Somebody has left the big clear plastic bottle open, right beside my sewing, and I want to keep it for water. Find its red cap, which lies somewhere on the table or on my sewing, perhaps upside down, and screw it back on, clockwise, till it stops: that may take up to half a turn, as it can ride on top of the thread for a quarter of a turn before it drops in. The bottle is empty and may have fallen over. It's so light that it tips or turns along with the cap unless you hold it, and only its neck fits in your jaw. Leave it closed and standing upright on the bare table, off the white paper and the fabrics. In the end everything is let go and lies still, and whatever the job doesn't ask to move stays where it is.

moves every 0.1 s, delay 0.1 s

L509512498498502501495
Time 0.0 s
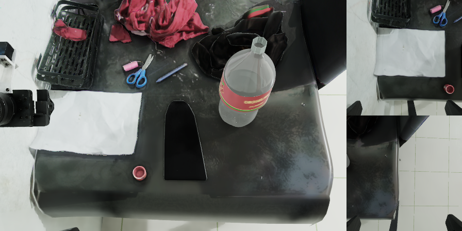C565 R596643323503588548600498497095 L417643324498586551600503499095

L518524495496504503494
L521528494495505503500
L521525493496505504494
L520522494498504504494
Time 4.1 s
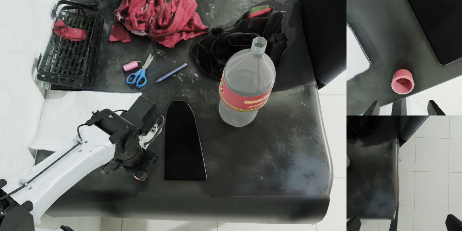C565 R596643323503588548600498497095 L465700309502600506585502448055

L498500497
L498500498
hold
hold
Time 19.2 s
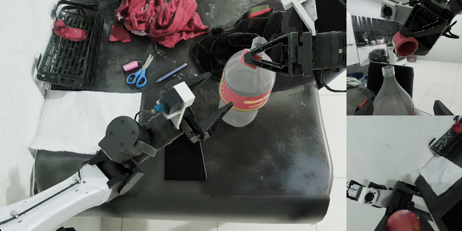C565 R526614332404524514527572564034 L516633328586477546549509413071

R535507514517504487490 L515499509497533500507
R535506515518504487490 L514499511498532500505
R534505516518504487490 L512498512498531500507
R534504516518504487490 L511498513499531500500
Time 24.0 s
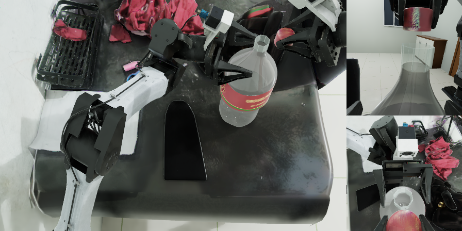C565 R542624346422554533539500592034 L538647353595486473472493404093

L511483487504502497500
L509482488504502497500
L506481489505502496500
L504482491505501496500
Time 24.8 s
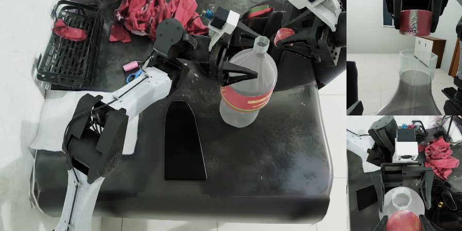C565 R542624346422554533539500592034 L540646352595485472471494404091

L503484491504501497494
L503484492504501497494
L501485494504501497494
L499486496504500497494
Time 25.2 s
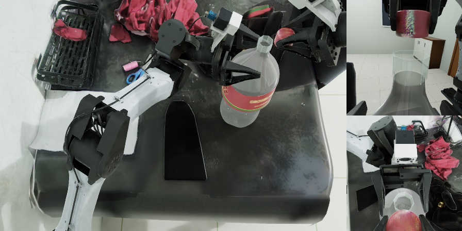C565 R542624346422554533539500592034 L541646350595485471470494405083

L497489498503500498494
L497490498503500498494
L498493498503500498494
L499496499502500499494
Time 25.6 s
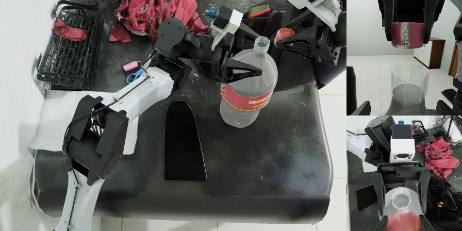C565 R542624346422554533539500592034 L541643350594484471470496405074

L499499500501500499494
L499500500500500500494
L499500501500500500494
L500501501500500500494
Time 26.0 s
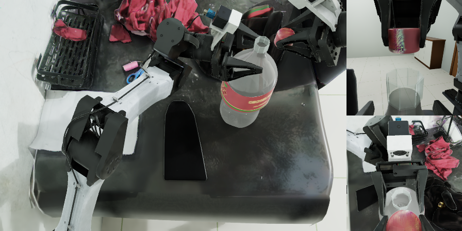C565 R542624346422554533539500592034 L541642349594484471470498405067

L500501501500500500494
L500501501499500500494
L500501501500500500507
hold
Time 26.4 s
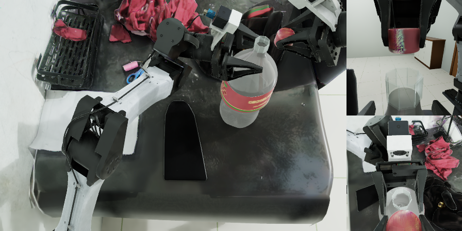C565 R542624346422554533539500592034 L541642349594484471470499405065

hold
L500502501
L500503501
L500502501
L500502501
L500502500
L500502500
L500502500
L500502500
L500502500
L500502500
L500502500
L500502500
R492500502 L500502500
R487500504 L500502500
R483501506 L500502500
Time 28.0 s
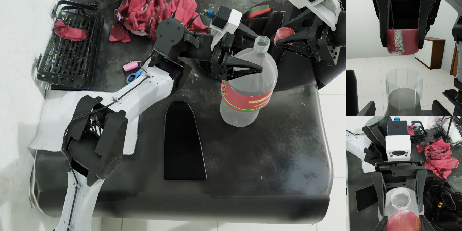C565 R540624346422553533539500592034 L541642349594484471470499405065

R484502506 L500502500
R488504508 L500502500
R491505509498502498490 L500502500
R491506509498502498490 L500502500
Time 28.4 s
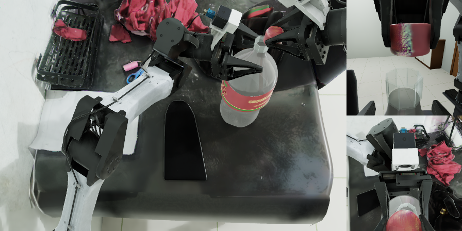C565 R536623346421552532538500593034 L541642349594484471470499405065

R491507510498501498490 L500502500
R492511510498501498490 L500502500
R494512511498501498490 L500502500
R495513511498502498490 L500502500
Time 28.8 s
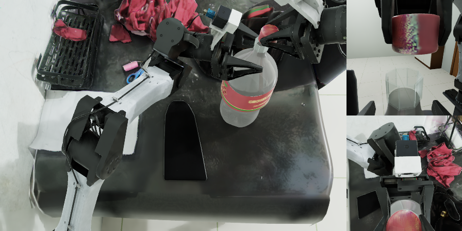C565 R534622346421552532538499593034 L541642349594484471470499405065

R496513510497502498490 L500502500
R497514509497501498490 L501502500
R498514508497501498490 L501502500
R498514508497501498490 L500502500
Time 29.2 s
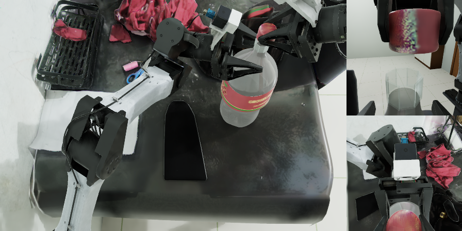C565 R533621347421552533538499592034 L541642349594484471470499405065

R498514508497501498490 L500502501
R498514507497501498490 L500502501
R499512506497500498490 L500502500
R500507503
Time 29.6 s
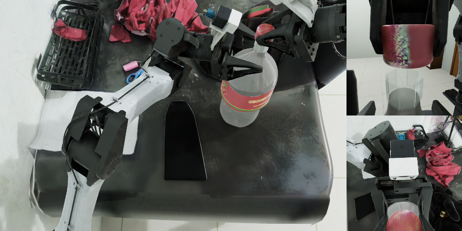C565 R533624348422554533539500592034 L541642349594484471470499405065

hold
R501496498
R501496497
R501496497
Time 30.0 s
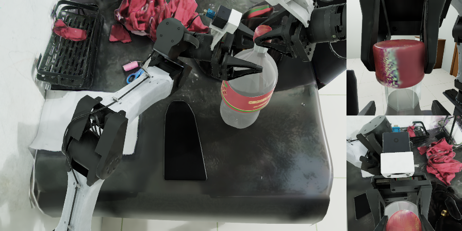C565 R532626350423555532539501592034 L541642349594484471470499405064

R501497497
R501497497
R500499497
R500501498
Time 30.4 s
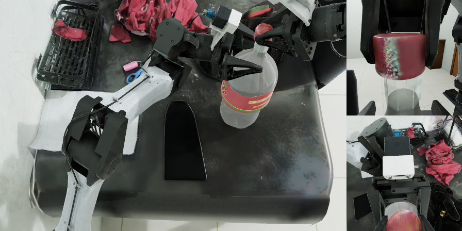C565 R532625349423554533539500592034 L541642349594484471470499405064

R500502498
hold
hold
hold
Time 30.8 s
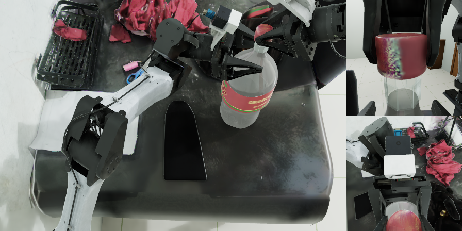C565 R532625349423555532539500592034 L541642349594484471470500405064

R501502499
R501504499
R502506498
R502505498
R501502499
R501497499505500502490
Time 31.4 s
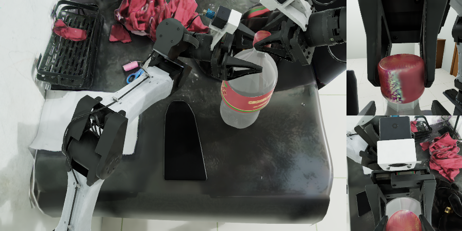C565 R533630349423557529539504592034 L541642349594484471470500405064

R501493499506501502490
R501495499504501502490
R501498499503501501490
R502499499
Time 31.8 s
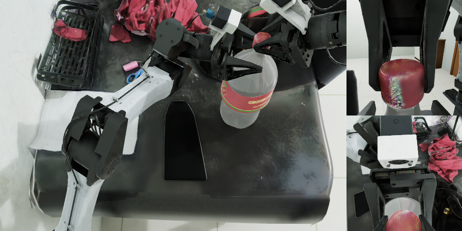C565 R533630349423556531539502592034 L541642349594484471470500405064

R502501499
R501502499
R501502499
R502502499
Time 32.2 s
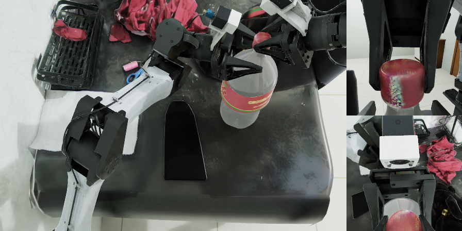C565 R533630349423555533539499592034 L541642349594484471470500405064

R501502499
R501502499
R501502499
R501502499
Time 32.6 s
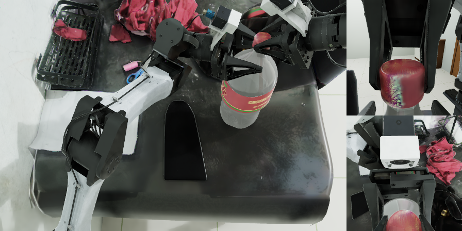C565 R533630349423554533539499592034 L541642349594484471470500405064

R501502499
R501502499
R501502499
R500502499
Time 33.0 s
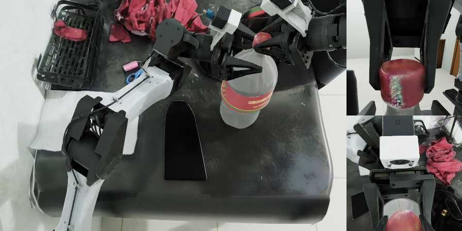C565 R533630349423554533539499592034 L541642349594484471470500405064

R500502499
R500502499
R501502499
R501503505500504500490
R502504511501509501490
R504503513501517500490
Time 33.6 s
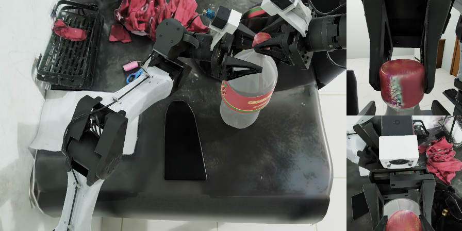C565 R533630349423553534540500592034 L541642349594484470470500405064

R507502516501523500490
R508502516500530498490
R509503516500534498490
R511503514499535498490
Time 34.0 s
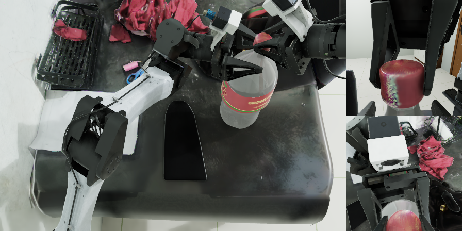C565 R533630349429552547555501583034 L541642349594484470470500405064

R512504513499536499490
R513505512499536499490
R513506510499536499490
R514506509498536499490
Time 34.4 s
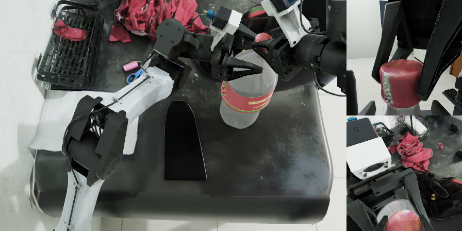C565 R533631350448552567579501561034 L541642349594484470470500405064

R515507507498536499490
R515506506498535498490
R515506504499535498490
R515506502499535498490
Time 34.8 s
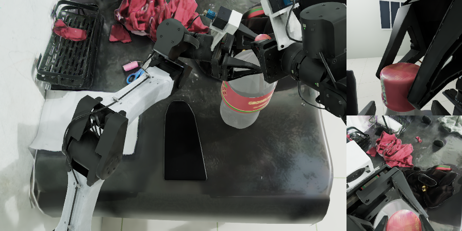C565 R534631351467554578592501539034 L541642349594484470470500405064

R515505501499535498490
R514505501499534498490
R513504500499534497490
R512503499499533497490
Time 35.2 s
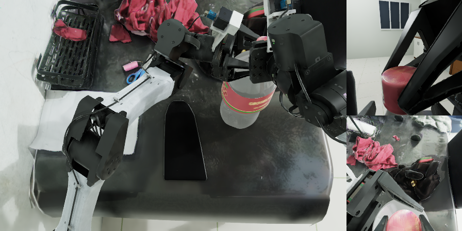C565 R536632351490554584599502510034 L541642348594484470469500405064

R511504498499532496490
R508503498499527496490
R504502499499523497490
R499501501500516497490
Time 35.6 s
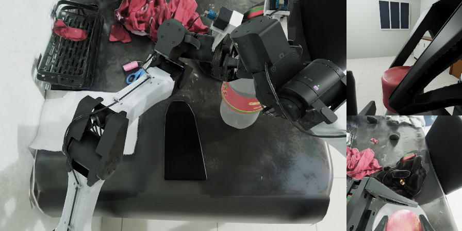C565 R537632352515554583598501481034 L541642348594484470469500405064

R495500503500509498490
R495501502500505498490
R495501502
R495501502
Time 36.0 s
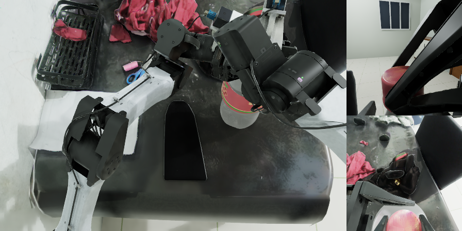C565 R537632352522554581596501474034 L541642349594484470469500405064

R494500503
R494500503
R494501503
R495501502
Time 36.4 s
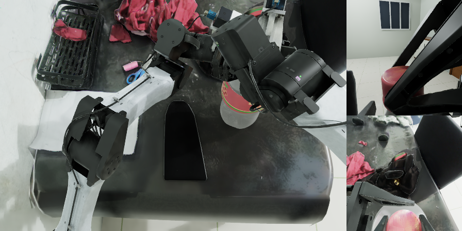C565 R537632352524554581596500472034 L541642349594484470470500405064

R496501501
R496501501
R496501501
R497501500
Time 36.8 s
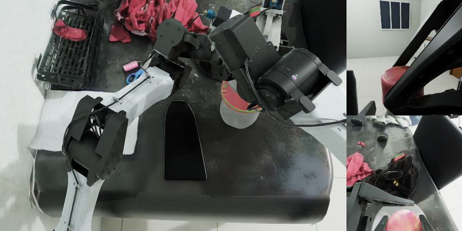C565 R537632353524554581596499471034 L541642349594484470470500405064

R497501500
R497501500
R497501500
R497501500
R497501500
R497501500
R498501500
R498501500
R498501500
R498501500
R498501500500499500523
R498501500500499500523
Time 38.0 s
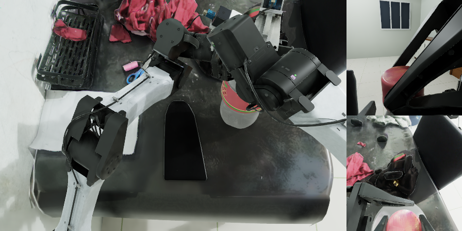C565 R536632353524554581596499472037 L541642349594484470470500405064

R500500500500500501516
R509495502502503502500
R509494503502503502500
R508494502502503502500
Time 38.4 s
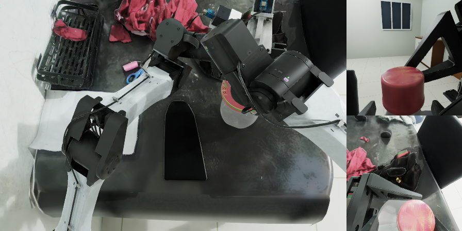C565 R533634352522555580597497475056 L541642350594483471471499404064

R502493504503497502500
R497491506503491503500
R492488505503480502505
R488486503503472502505
R486485500503465502507
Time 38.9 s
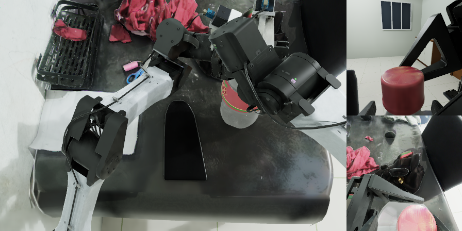C565 R533634353515556582599498484059 L541642350594483471471499404064

R484484496503460501500
R485485494503458501506
R486486492504458502500
R486487491504458502500
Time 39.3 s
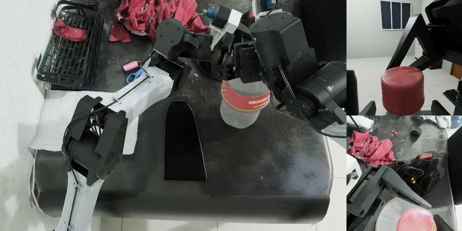C565 R532634352484558580598499520067 L541642349594483471470499404064

R486488489504458502500
R486488488504458502500
R487489486504457503500
R489490483504458503500
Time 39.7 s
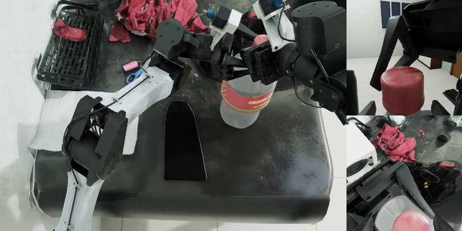C565 R532634351460558571587500549067 L541642349594484471470499405064

R490491482503458503500
R490492482502459503500
R491492484502459503500
R493493484501460503493
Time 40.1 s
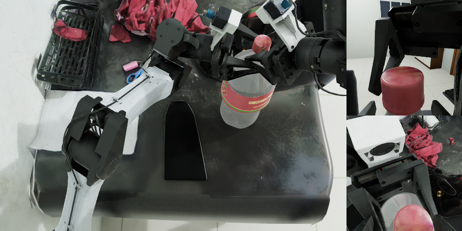C565 R532635348437558552565502576067 L541642349594484471470500405064

R495493483501461504493
R496493486501466504492
R497494488501471504500
R498492494501480504500
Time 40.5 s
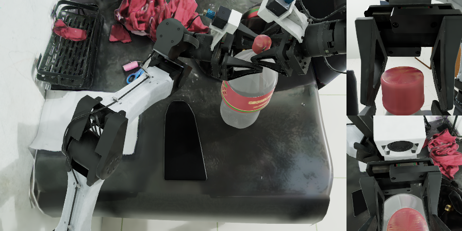C565 R533635348423557528534501594058 L541642349594484471470500405064

R499490499502487503500
R499491497501492503500
R499491495500495503500
R499493493499497504500
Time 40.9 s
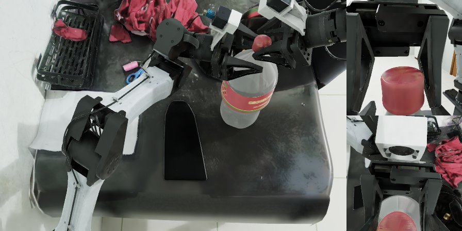C565 R533634349421557522526499597058 L541642349594484471470500405064

R499493494499498504500
R499493496499498504500
R499493496499498503500
R499494496499499503500
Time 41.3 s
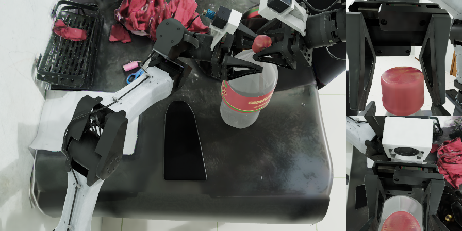C565 R533634349420556520525500597058 L541642349594484471470500405064

R499496498
R500498499
R500499499
hold
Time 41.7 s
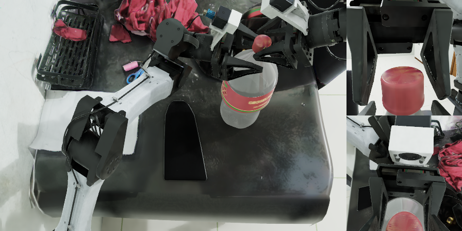C565 R533633348418554519524501597058 L541642349594484471470500405064

hold
R500500500500500500460
R500500500500500500460
R500500500500500500462
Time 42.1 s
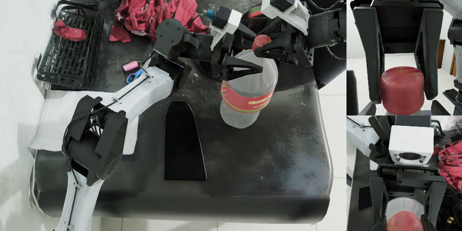C565 R533633348418554519524501597036 L541642349594484471470500405064

R500500500500500500466
R500500500500500500466
R500500500500500500466
R501498506502505500490 L500502500499500500505
R501496512503509500490 L501504500
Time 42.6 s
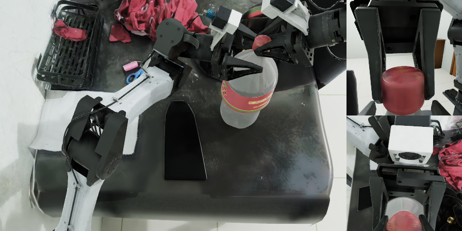C565 R533633348418554519524501597034 L541642349594484470470500405063

R503495516503517500490 L500504500
R505493519504524499490 L500504501
R507494518504531498490 L500504500
R509494517503536498490 L500504499
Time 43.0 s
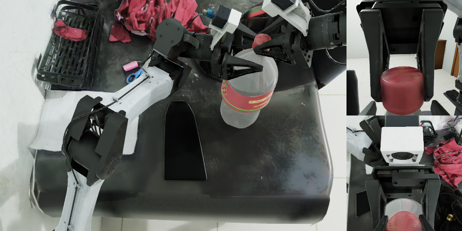C565 R533632349420553528534503594034 L541642350594483472471499404063

R511495516503538498490 L500504499
R512496515502539498490 L500504499
R513496514502539498490 L500504499
R514497512502540498490 L500505499
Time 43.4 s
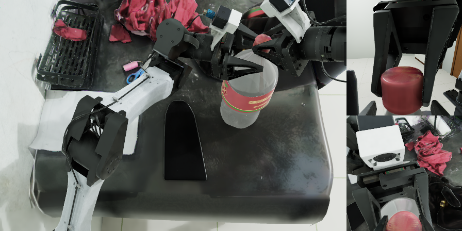C565 R533633350432554549559503580034 L541642349594483471471499404062

R515498511502540499490 L500505500
R516498510502541499490 L500504500
R517499508502541500490 L501504501
R518499507502541500490 L501503501
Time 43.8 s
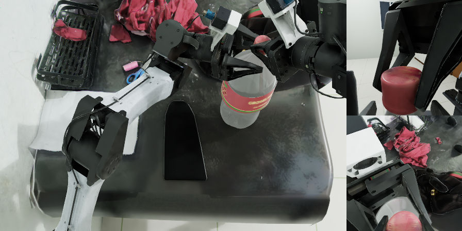C565 R533633351450556566580501560034 L541642349594483470470500405062

R518499505502541500490 L501503501
R519500504502541500490 L501504502
R520500503503542499490 L503504502
R520501501502541499490 L504504501
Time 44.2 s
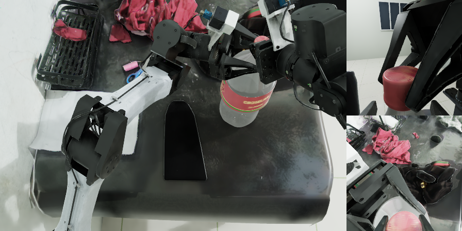C565 R534633351471556578594501534034 L540641349594483470469502405061

R519502500502541499490 L505504501497499502500
R518502499501540499490 L505504501497499502500
R515502497502538498490 L504504501
R512502495502536498490 L504503500
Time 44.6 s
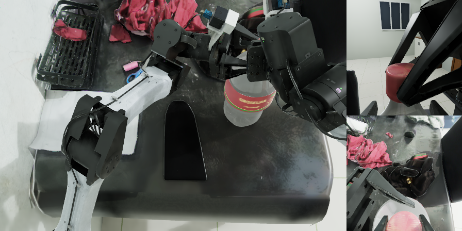C565 R536633352498556583600500503034 L540642350594483470470501405060

R508501496502531498490 L503503500
R503501497503527498490 L503502499
R498499499503518498490 L503502499
R493498501504511498490 L503502498
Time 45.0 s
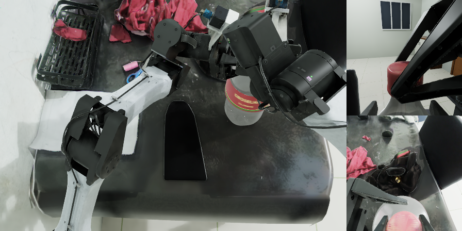C565 R538633352519557580597499477034 L540642350594483471470500404060

R493498501504507498490 L504502498
R493498501504504498490 L504502498
R494498501504503498490 L503502498
R494498501504503498490 L504502498
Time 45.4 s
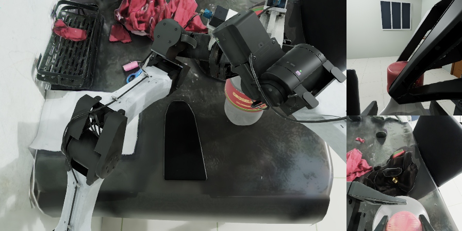C565 R538633352524557578596499472034 L540642350594483471471500404060

R493498501504502498490 L504502498
R494498501504502498490 L504502498
R494498501504502499490 L503502498
R494498501503501499490 L503501498
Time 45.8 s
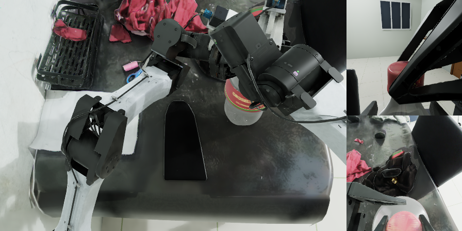C565 R538633352525556579595499470034 L540642350594484471470500405060

R494498502 L504501499
R495498502 L504501499
R495498502 L504501499
R496498502 L504501499
